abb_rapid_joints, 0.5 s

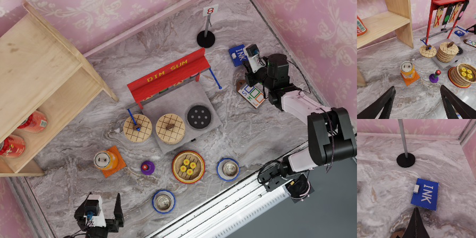R joints -16 96 39 17 -16 -14, 407 -379 71, 79 5 -61, 7 -100 0, 0. L joints 15 42 43 -42 40 28, 238 258 240, 73 -47 -50, -54 -84 0, 79. Camera 186 39 1144, 15 -9 -98, -51 -86 0
T_ROB_R: MoveAbsJ [-16.4,96.0,38.8,17.0,-16.2,-13.6], vmax, fine, tool0;
T_ROB_R: g_MoveTo 0.0;
T_ROB_L: MoveAbsJ [14.7,41.7,43.5,-42.3,39.5,28.0], vmax, fine, tool0;
T_ROB_L: g_MoveTo 78.7;

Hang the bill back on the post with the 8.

T_ROB_R: MoveAbsJ [-14.8,91.8,52.6,-19.3,-10.2,-20.6], vmax, fine, tool0;
T_ROB_R: g_MoveTo 28.7;
T_ROB_L: g_MoveTo 79.6;
